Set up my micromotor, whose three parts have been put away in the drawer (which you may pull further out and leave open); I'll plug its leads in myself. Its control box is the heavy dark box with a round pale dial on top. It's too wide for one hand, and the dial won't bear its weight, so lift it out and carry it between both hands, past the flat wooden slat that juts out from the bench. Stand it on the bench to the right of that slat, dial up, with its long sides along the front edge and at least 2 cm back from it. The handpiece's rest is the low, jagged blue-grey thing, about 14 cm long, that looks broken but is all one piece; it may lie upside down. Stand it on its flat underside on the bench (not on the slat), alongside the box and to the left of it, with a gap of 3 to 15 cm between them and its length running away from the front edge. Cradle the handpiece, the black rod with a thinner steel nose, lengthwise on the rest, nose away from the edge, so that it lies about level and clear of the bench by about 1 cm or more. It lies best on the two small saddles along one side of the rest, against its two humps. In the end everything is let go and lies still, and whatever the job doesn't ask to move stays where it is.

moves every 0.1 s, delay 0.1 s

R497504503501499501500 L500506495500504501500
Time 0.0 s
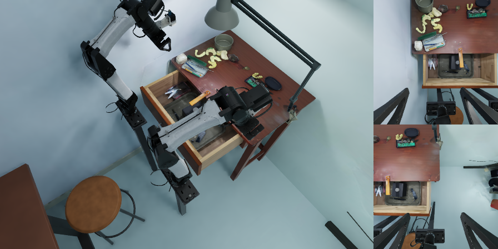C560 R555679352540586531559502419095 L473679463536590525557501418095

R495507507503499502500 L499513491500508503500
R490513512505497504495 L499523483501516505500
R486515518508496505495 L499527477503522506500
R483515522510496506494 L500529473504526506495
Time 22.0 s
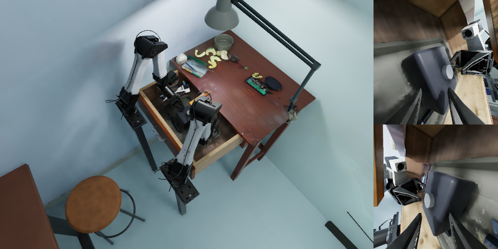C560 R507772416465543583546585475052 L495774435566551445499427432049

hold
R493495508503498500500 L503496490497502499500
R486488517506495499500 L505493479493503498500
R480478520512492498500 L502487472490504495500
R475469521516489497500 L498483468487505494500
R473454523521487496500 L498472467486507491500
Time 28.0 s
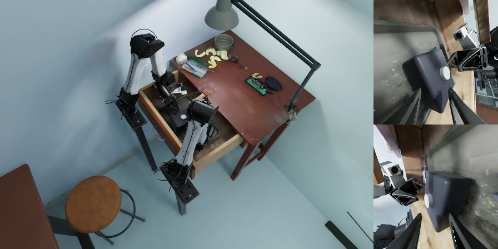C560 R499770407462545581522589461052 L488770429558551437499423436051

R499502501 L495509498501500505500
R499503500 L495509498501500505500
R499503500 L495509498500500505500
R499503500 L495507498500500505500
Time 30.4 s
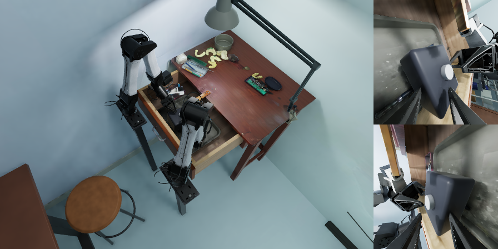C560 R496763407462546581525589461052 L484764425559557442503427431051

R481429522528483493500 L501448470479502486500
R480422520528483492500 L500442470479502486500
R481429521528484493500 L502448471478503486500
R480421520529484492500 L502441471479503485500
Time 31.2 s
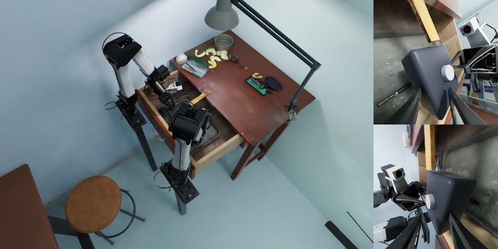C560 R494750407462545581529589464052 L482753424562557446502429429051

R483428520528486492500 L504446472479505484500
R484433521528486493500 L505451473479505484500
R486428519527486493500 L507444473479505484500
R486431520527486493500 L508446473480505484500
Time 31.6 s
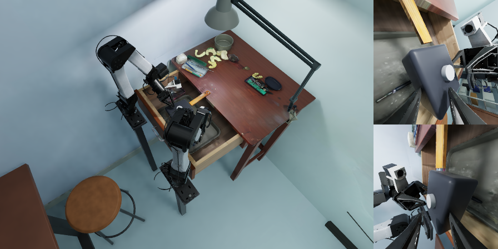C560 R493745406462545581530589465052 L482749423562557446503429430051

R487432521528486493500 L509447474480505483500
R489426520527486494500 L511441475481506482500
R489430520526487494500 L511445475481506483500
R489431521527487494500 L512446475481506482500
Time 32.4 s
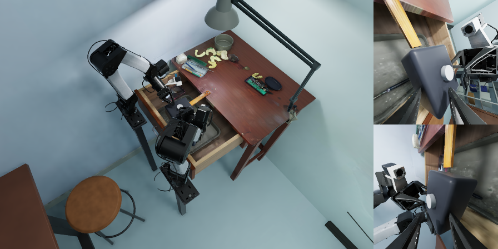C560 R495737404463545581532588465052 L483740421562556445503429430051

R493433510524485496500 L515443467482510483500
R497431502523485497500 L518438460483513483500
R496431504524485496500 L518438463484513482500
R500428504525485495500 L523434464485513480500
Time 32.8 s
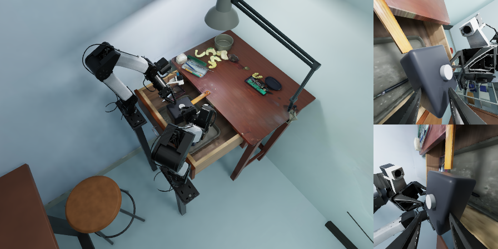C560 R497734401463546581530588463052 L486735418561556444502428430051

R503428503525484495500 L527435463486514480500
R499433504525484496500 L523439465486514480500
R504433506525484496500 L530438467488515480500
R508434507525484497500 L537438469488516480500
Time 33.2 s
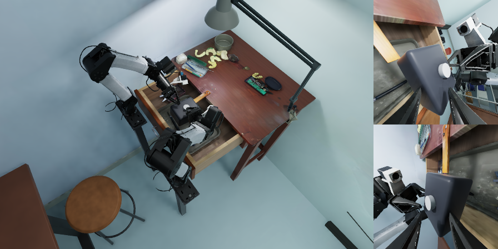C560 R503730398465548581529587461052 L490731414561555443501427431051

R504437508525484497500 L534441471489516479500
R508442513525485497500 L539446475489517479500
R510447516525484498500 L543450476490518479500
R504449516524484500500 L537451476490518479500
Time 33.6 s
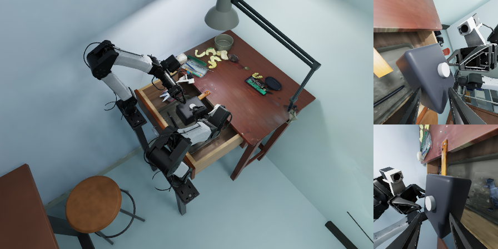C560 R512727397469548582530587460052 L499728413559554440501426433051

R508448519525484499500 L542449477491519477500
R510447520526485499500 L545448477491519477500
R504448519525484500500 L539449476491519477500
R506448520526485500500 L542449475491520477500
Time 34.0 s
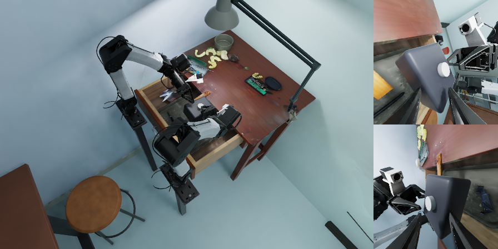C560 R520727398471549582529586459052 L508728414557554438500425434051

R507448521525485501500 L543448473491520477500
R515449522525486502500 L552449473490522478500
R518449524525486502500 L555448472490522477500
R503448521525484502500 L538448468490521477500
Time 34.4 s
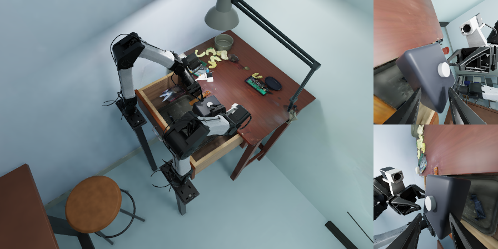C560 R532727400475549583529586458052 L520729417555554437498425434051

R501448521525484502500 L536447466489521477500
R502449522525485503500 L538447464489522478500
R498449521524485503500 L534448463489522478500
R502449523525485502500 L538447462489523478500
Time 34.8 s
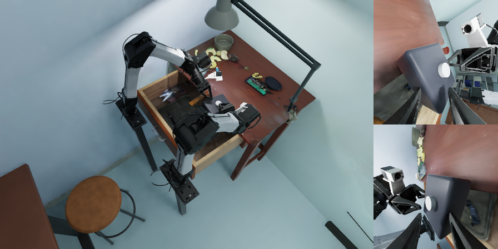C560 R544727402478549585529586458052 L533729420553555435496425434051

R503448524524485502500 L538446460488523479500
R498449523524485503500 L532446459487522479500
R487449520524484502500 L520447455487521478500
R489450521524484503500 L520446453486522480500
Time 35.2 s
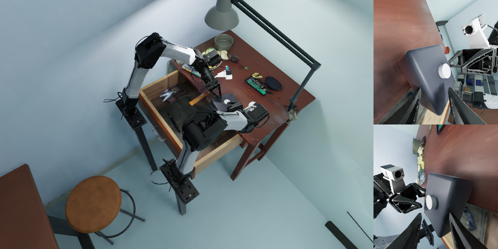C560 R553727404481548585528586458052 L543729422552555434493426433051

R487450521524484503500 L519446453486522480500
R486449522524484502500 L518445453486521479500
R478449520524484501500 L507445450486521479500
R475448519524484501500 L504444450486520480500
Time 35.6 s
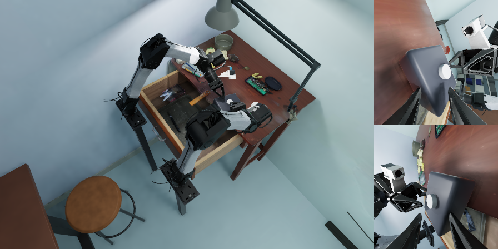C560 R556728404481548586527586457052 L547730423550555433492426433051

R475448520524484501500 L504444450486520479500
R475448520524484501500 L504444450486520479500
R475448520524484501500 L504444450486520480500
R476448520524484501500 L504444450486520479500
R476448520524484501500 L504444450486520480500
R475448520524484501500 L504444450486520480500
R475448520524484501500 L504444450486520480500
R476449520524484501500 L504444450486520480500
R476448520524484501500 L504444450486520480500
R500500500500500500500 L500500500500500500500
hold
R499498501 L501498497
R498498501 L501497497
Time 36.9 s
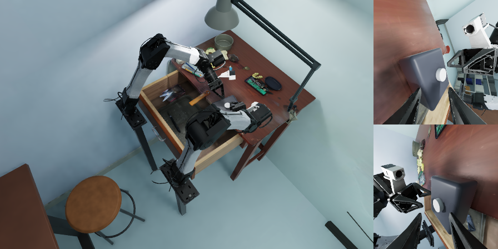C560 R556728404481548586527586457052 L547730422550555433493426433051

R498498500 L501497499
R497498500 L501497500
R497498501 L501497500
R495501492500497501500 L496496507500500495500
R493504483499495502500 L491495513500499491500
R488511482499494502500 L486501509500499491500
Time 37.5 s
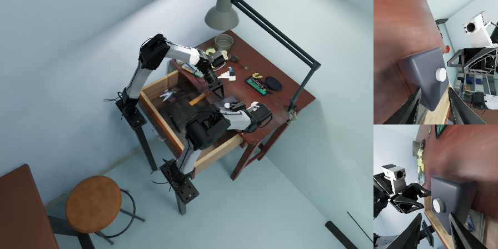C560 R555728404480549585528586457052 L546732421549555433493426434051

R485517484500495502500 L486500506501498490500
R483518490501496501500 L495492501503499488500
R482518495501497502500 L501489496503500488500
R484505506504496501500 L508480486501503488500
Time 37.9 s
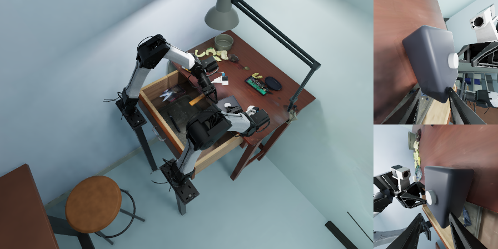C560 R551733400476550583528586456052 L539740421550555433495425435051

R485494516507495500500 L510475476498505488500
R486481521511493500500 L513463471496508486500
R487471521515491500500 L514452471494510483500
R495465524515493498500 L523446474494513482500
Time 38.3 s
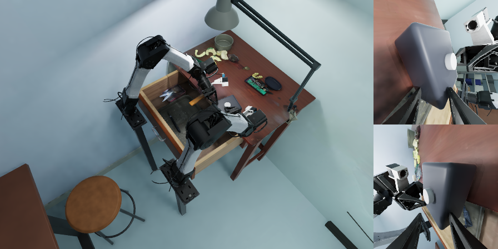C560 R550734401476549584528586457052 L539740419552553433493425435051

R504460527516494496500 L532441477495515481500
R513460531516497495500 L541441479494518480500
R517464532515498496500 L544446478493521480500
R515470530514497498500 L542452475491521481500
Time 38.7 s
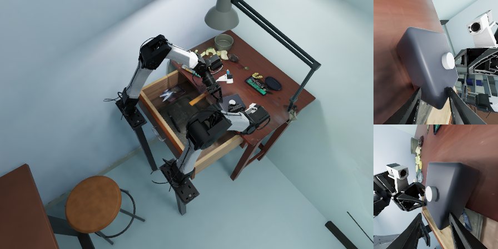C560 R556731404482549585531585458052 L547736423551555434492426433051

R513473529513495499500 L538456472490521483500
R509483524510495501500 L530466475490516486500
R506491518507496502500 L525474478492513489500
R497500509504496505500 L513482485493509492500
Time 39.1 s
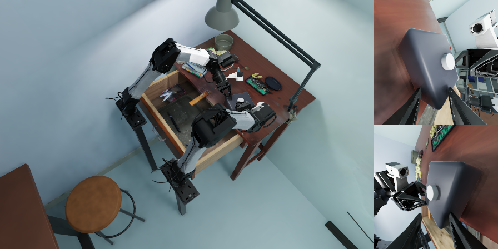C560 R565732407488549587529585456052 L558737426547556432488427432051

R493504503501497506500 L508487492496506494500
R490505502500497506500 L504489492496505493500
R492506496500498506500 L504489499497504493500
R493506491499499506500 L503489505498503494500
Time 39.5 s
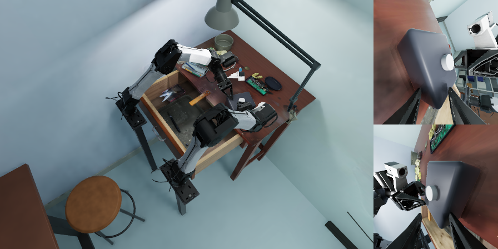C560 R566732408488549587529585456052 L559737427546555431487427433051

R494507487499499506500 L503489510498502494500
R495506487499499505500 L503489509499502494500
R491499483499499504500 L496484510499502494500
R487493479499499503500 L488480513499502495500
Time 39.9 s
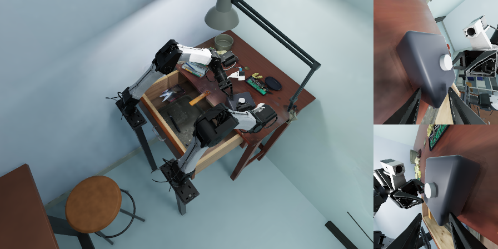C560 R565733407486549586526586456052 L559736427546554429484427434051

R487492482 L488482512499501496500
R490488487 L491482509500501496500
R495486493 L496481504500501496500
R496488494 L499479501501501495500
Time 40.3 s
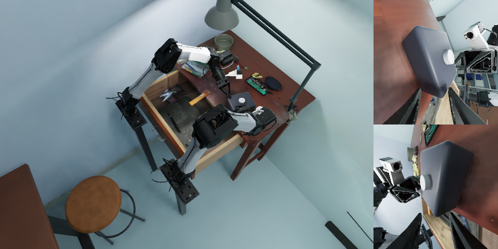C560 R563734403484551585524585454052 L557737430545554429486426435051

R497490494 L500478502501501494500
R497490494 L500478502501501494500
R498491495 L500480502501501494500
R499494497 L500486502500501496500
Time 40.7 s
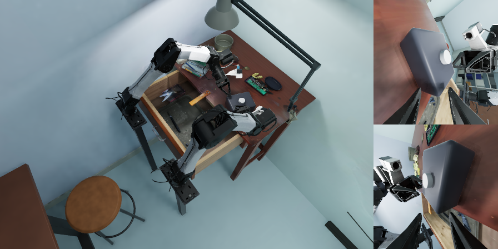C560 R562732402484550585524586454052 L557734430546553429483426435051

R499498499 L500494502
L499501502
L500502502
L501503501
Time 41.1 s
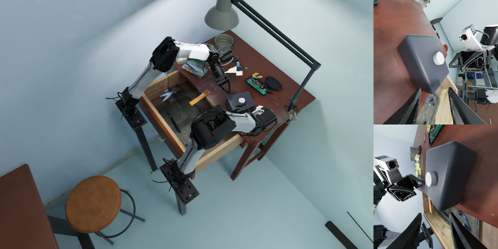C560 R562731402484549586525586456052 L556731430547551428481427435051

L501502501
L502502501
L502502501
L502503500
L501504500
L500505500
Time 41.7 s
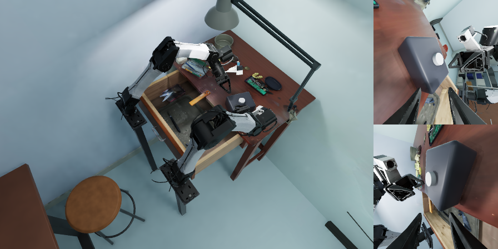C560 R562731402484549586525586456052 L557730430547551428480427435051

L500505500
R510501503500498498500 L497507499500497501500
R520502506500496495500 L494508498500494501500
R534503511500493492500 L489509497501490501506
R541507513499490490500 L490498498503487499506
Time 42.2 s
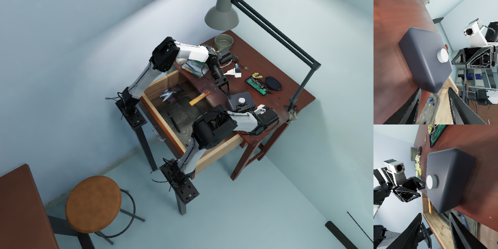C560 R565730403484549586528585456052 L554736429547551428485425436052

R534509511499490492500 L498486501506487495500
R531511510498489492506 L502483499507486493500
R530512509497489492506 L500488496507485494500
R528512509497490492500 L498494494506485496500
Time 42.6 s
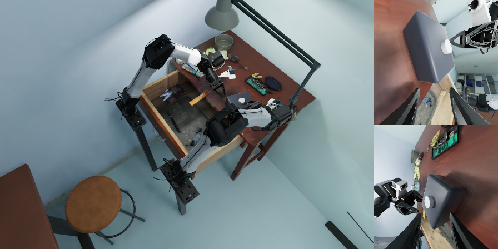C560 R577730407482550585540582460054 L549736429553552433491425434056

R525515514497490493500 L501493488506485497500
R522518519495490493500 L505490484507484496500
R515517516495493495500 L506489489506486495500
R499518517495494498500 L513487490506487495500
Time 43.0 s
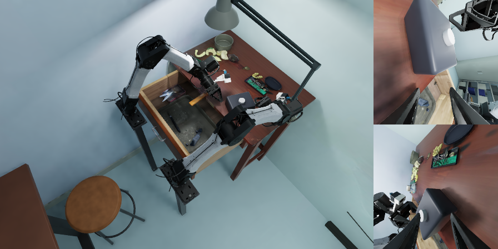C560 R590730412480551584553578465057 L545739424559555441501426432056

R483518520495495500500 L520488493506487495500
R476515519495496502500 L524488498506489494500
R474514513495497503500 L527488503506491493500
R476513500495499506500 L526484513506492492500
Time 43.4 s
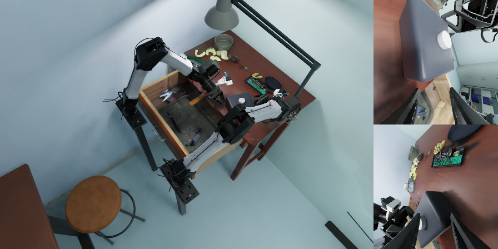C560 R588733418476553581557576467057 L548738419565556448505429430056

R480503491495500506500 L526482521507492490500
R479498485496500506500 L522488522505494493500
R476497482497499507500 L524489522505496492500
R473496480498498507500 L526489523505497492500
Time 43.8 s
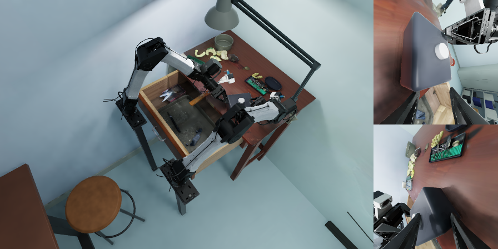C560 R585736416477555581556575466058 L551736420567555450505430429056

R471495482500497506500 L526488519504499492500
R468494484501497505500 L525489513503501493500
R467493486501497505500 L525490508503503494500
R467493490502497504500 L525491503502503495500
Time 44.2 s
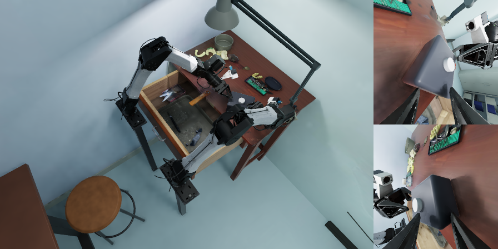C560 R580736407476555580555576464058 L558735428570554453506430429056

R469492492503497502500 L525493500501504496500
R472492494503497501500 L523494495500504497500
R473493496503497501500 L522495493499504497500
R479492500504497500500 L517497490499504498500
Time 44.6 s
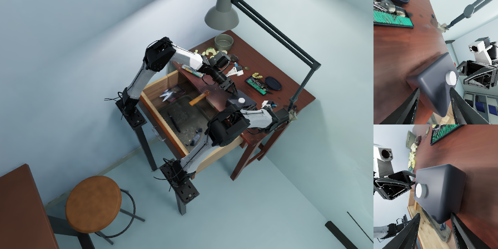C560 R572735402475555580554576464058 L565734431570553453505430428056

R481492501504497500500 L515498489499504499500
R493494501502498498500 L507503493500502501500
R500496500501499496500 L502506497500500502500
R506497500500500495500 L498509499501499503500
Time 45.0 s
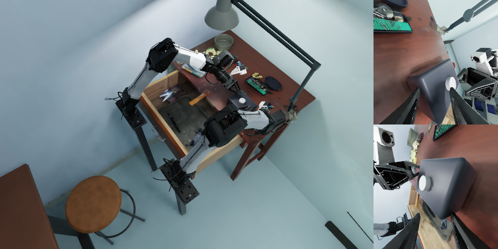C560 R569735401475554580554576466058 L568733432570553452504430429056

R506497499500501496500 L497510500501499503500
R506495498500500496500 L495508502501499503500
R507494497499500497500 L495505503
R509493495 L494503502
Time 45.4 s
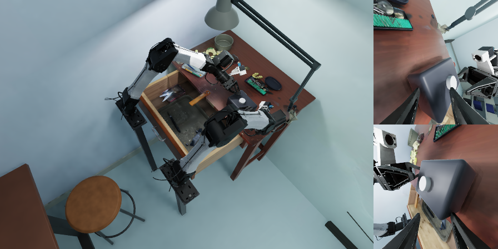C560 R569735401475554580556576466058 L567734432569554451505429429056

R510491495 L493500503
R510492495 L492498505
R507495496 L492497505
R504499498 L494495504
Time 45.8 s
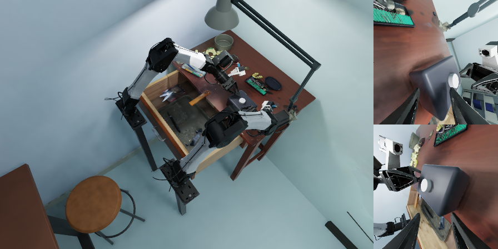C560 R572732400477554581558575467058 L566736432567555451507429429056

R502501499 L496493502
R501503499 L498491501
R502503500 L498491500
R502503500 L499490501
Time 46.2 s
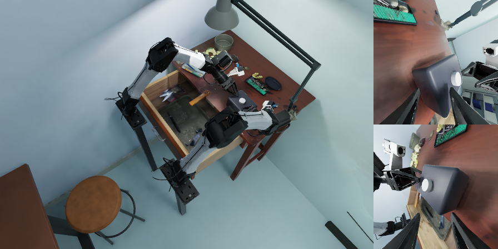C560 R572732399477554581558575467058 L565736433567556451507429430056

R502503500 L500490501502499497500
R501505500 L502492502
R500506499 L502497502
R500505500 L502500502
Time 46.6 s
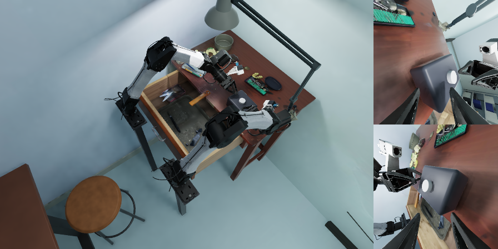C560 R573731399477555581558574466058 L564734433568555451506430429056

R500502500 L502502502
L501502501
L501502501
L500502501
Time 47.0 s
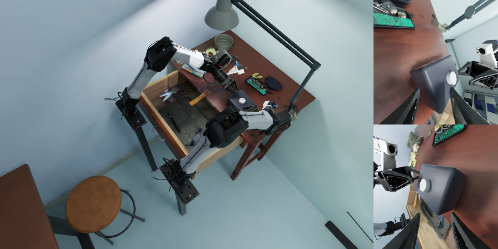C560 R573732399477555580558574466058 L565733433569555452505430429056

L500502500
L500502500
hold
R495497496498503500500 L497498501499496503500
R491494492496505500500 L494494502498492505500
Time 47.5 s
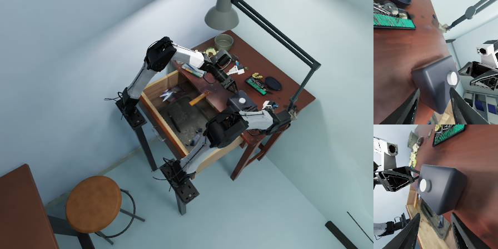C560 R573732399477555580558574465058 L565734433569555453506431428056

R483489486492510500500 L490487505498486508500
R480480482489513498500 L488478506498481509500
R479474481488516497500 L486473508498478511500
R480475482487517496500 L484476509497476513500
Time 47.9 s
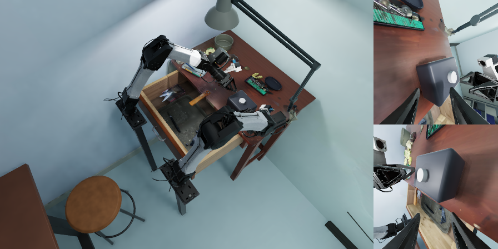C560 R568733394480561577553573456058 L562732435570559460518431430056

R475484485486514496500 L482484506496475515500
R472492488485511495500 L479492504495475517500
R468498491485505492500 L473498503496475518496
R466502493485500489500 L468499503496475519500
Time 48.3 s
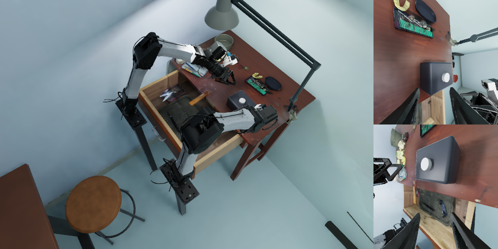C560 R559726389492573568551562440058 L556722438572566477542433439056

R464504495486497487500 L460503501497476520500
R464506495486495486500 L455506499498477521500
R464507495486495485500 L450511496499477522500
R465507496486495484500 L447515496499477523500
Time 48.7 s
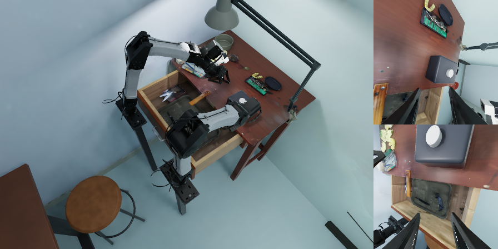C560 R545727388496582556561547436058 L546719438565576491563440451053

R466507496486495484500 L445516496500477524500
R467506496487496483500 L444516497500477524500
R469507495487496483500 L444515497500477524500
R469509494487497484500 L442516496500477524500
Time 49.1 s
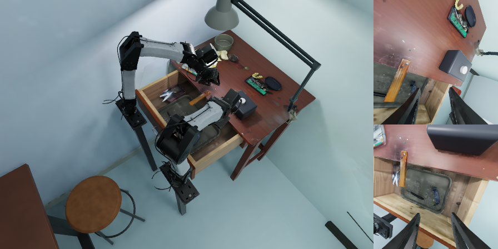C560 R532729389502590544575528440058 L532721435550587502582454466053

R474512494487497484500 L441515496500477524500
R477516493487498484500 L439515496501477524500
R480524493490500487500 L440513497501477523500
R482531494494503490500 L441512497501478523500
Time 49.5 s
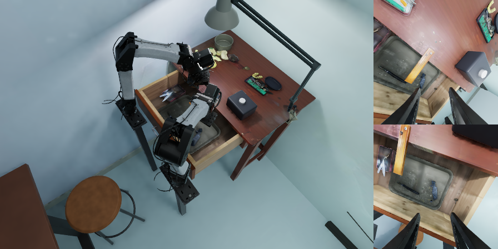C560 R520733390510594532584510446058 L518723433532594510594469483053

R489527496497505493500 L452510498502482519500
R494530501500506494500 L453509498502483519500
R498533506503506495500 L452509497502484519500
R498534506504505496500 L455508497502485518500
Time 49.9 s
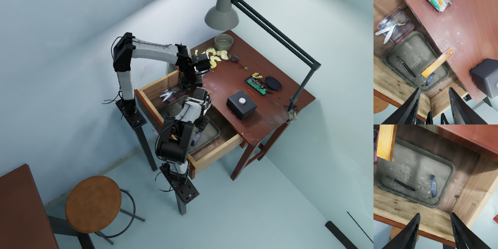C560 R515743387514596526584502446058 L508725432517597514598483500053

R497537507504504497500 L454509497502485519500
R498536511506504496500 L455511496502484520500
R498532511506503496500 L458511497502485519500
R498534511506503497500 L457518495501486519500
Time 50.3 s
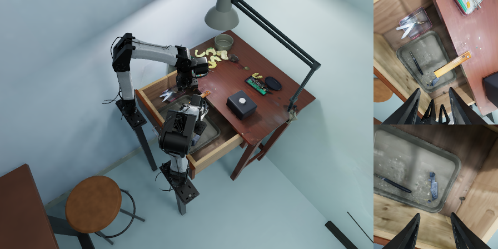C560 R512756387515596524584501446058 L499726431504599516599494513053

R498535512506504497500 L456526495501486518500
R498532511506504497500 L458527495501488517500
R499519509506503497500 L465532494501489514494
R502505509507503496500 L474536494501490510494
